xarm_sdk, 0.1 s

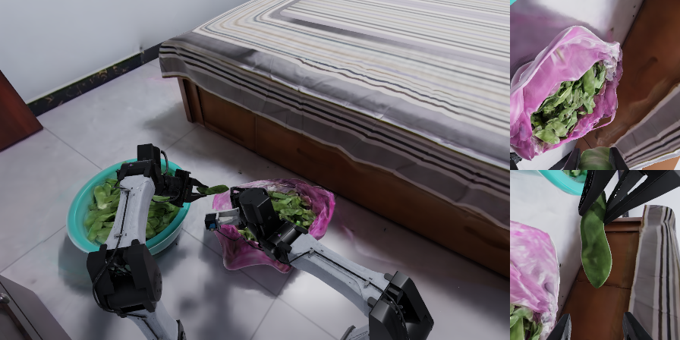R 363 84 269, 80 47 -37, 37 10 92, 41. L 396 185 247, 37 -67 -64, 75 -20 63, 23. Camera -88 12 890, 67 2 -75, 2 -100 0
right.set_servo_cartesian([362.7, 83.6, 268.7, 111.8, -5.1, 118.2])
right.set_gripper_position(372)
left.set_servo_cartesian([395.9, 185.2, 247.0, 135.5, 25.5, 52.3])
left.set_gripper_position(210)

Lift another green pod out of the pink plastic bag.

right.set_servo_cartesian([348.2, 58.3, 253.2, 119.5, -7.3, 113.3])
right.set_gripper_position(380)
left.set_servo_cartesian([389.3, 226.9, 256.5, 136.9, 26.4, 58.8])
left.set_gripper_position(187)
